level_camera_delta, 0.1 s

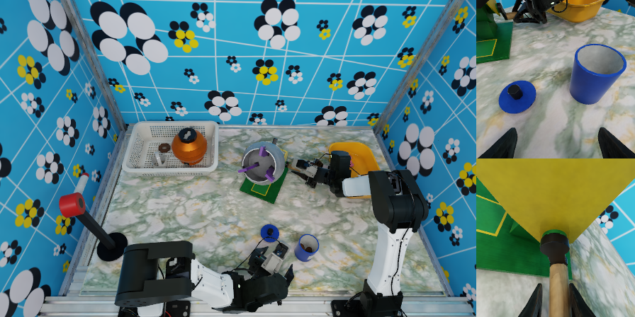R 243 835 619, -71 41 57, 36 -48 80, 28. L 138 822 268, 53 47 71, 80 2 -60, 85. Camera 876, 2 78 62, 100 -2 0

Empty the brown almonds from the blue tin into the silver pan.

R500500500500500500499 L559482495529498476501
